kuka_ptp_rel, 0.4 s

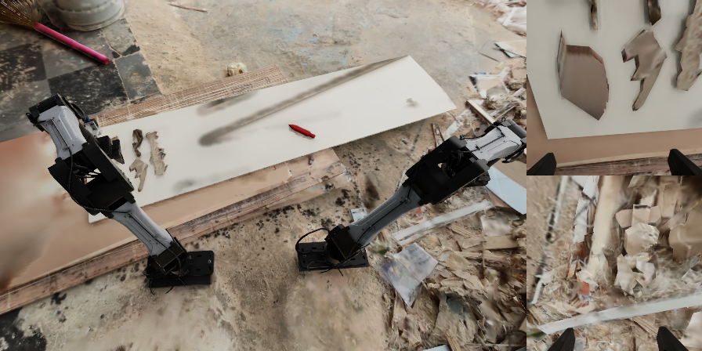R joints -65 128 113 -75 2 -56, 178 -625 83, -3 0 -100, -16 -99 1, 65. L joints 37 109 100 -81 0 22, 285 442 145, -1 -1 -100, 25 -97 1, 90. Camera -180 -20 891, 47 -2 -88, -6 -100 -1

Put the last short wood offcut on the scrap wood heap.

R: PTP_REL {A1 2.94, A2 -5.34, A3 -2.04, A4 -3.30, A5 0.00, A6 2.85}
R: GRIP(66.5)
L: GRIP(89.7)
